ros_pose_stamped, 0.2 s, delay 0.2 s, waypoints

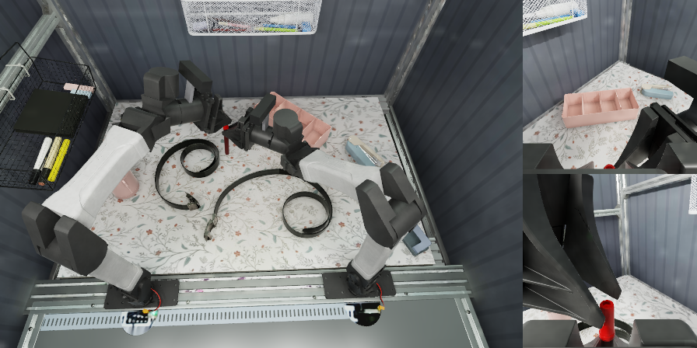R 378 52 235, 49 87 -1, 87 -49 -10, 12. L 380 55 292, 55 -74 -38, -80 -60 1, 35. Camera -155 -23 860, 53 -2 -85, -4 -100 0
right_pose: {position: {x: 0.3776, y: 0.0518, z: 0.2354}, orientation: {x: -0.630, y: -0.328, z: -0.589, w: 0.386}}
right_gripper: {position: 0.0116}
left_pose: {position: {x: 0.3804, y: 0.0553, z: 0.2918}, orientation: {x: 0.745, y: -0.370, z: 0.493, w: 0.254}}
left_gripper: {position: 0.0350}

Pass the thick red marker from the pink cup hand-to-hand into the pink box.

right_pose: {position: {x: 0.3776, y: 0.0509, z: 0.2339}, orientation: {x: -0.632, y: -0.331, z: -0.587, w: 0.383}}
right_gripper: {position: 0.0000}
left_pose: {position: {x: 0.3805, y: 0.0554, z: 0.2918}, orientation: {x: 0.746, y: -0.369, z: 0.493, w: 0.251}}
left_gripper: {position: 0.0402}
